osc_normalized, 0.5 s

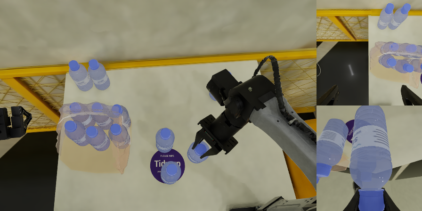R 192 -109 191, -33 49 -80, -82 -58 -2, 30. L 277 353 309, 48 -1 -88, 0 -100 2, 93. Camera 68 14 821, 39 -3 -92, -7 -100 0

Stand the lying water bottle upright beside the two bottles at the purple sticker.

[0.023, 0.083, -0.045, 0.002, 0.000, 0.007, 1.00, 0.000, 0.000, 0.000, 0.000, 0.000, 0.000, -1.00]
